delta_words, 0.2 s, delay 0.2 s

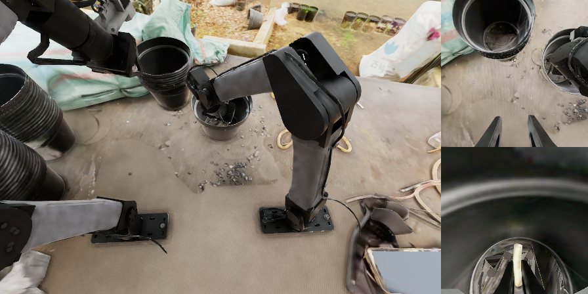R 18 513 465, 21 81 55, 94 -1 -34, 10. L -193 254 358, 12 83 54, 98 0 -22, 30. Camera 555, 1 85 52, 100 -1 0

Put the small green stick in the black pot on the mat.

R right 2 down 9 near 1 tipright 1 close 10 L tipaway 0 close 1
